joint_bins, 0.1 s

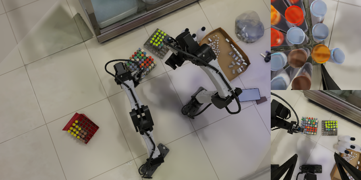R joints -13 76 98 -85 -6 -11, 267 -259 308, 46 1 -89, 0 -100 -1, 92. L joints -31 139 115 -61 27 74, 379 -104 28, -15 -43 -89, -96 29 3, 24. Camera 179 174 1436, 11 -16 -98, -80 -60 0

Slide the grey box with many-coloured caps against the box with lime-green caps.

128 128 128 128 128 128 255 128 128 127 128 128 128 64
